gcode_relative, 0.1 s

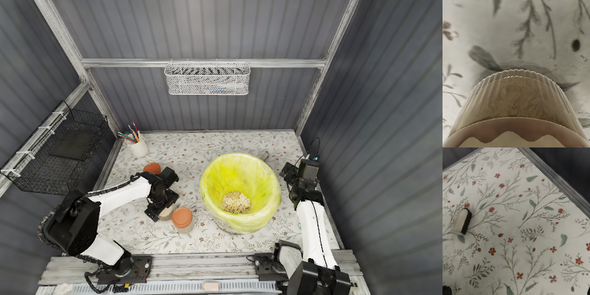R 304 -408 196, 74 -30 -60, -50 -84 -20, 94. L 213 175 49, -1 1 -100, 81 -59 -1, 94. Camera -130 -71 883, 65 -1 -76, -2 -100 0

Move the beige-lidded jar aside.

T2 G91 G1 X0.0 Y0.0 Z0.0 A0.0 B0.0 C0.0 S65.8
